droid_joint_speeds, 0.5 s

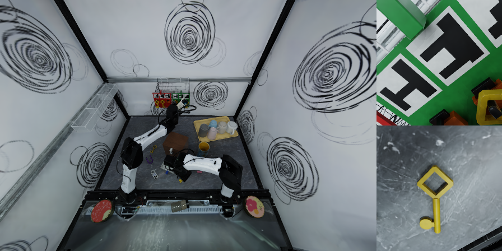R joints 67 98 69 -62 -1 107, 114 -27 83, 0 1 -100, -64 -77 0, 46. L joints -36 120 104 15 -36 44, 557 24 342, 100 -1 -1, -1 -71 -71, 25. Camera -121 -57 892, 64 -1 -77, -1 -100 1

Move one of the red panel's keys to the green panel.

[0.00, 0.00, 0.00, 0.00, 0.00, 0.00, 0.52, 0.00, 0.01, 0.00, 0.00, -0.01, 0.00, 0.85]
